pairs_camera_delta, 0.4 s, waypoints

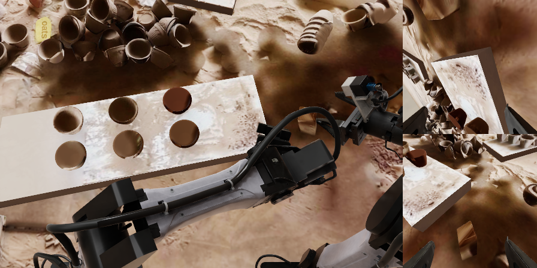R 293 -57 813, -68 -34 65, 64 -71 29, 79. L 129 31 776, 2 -28 96, -22 94 28, 89. Camera 859, 0 -38 -93

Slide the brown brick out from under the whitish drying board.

R: position x=+0 y=+0 z=+0 grip=+1 | L: position x=-5 y=-2 z=-4 rotation rx=-2.4 ry=+3.3 rz=-7.2 grip=+1
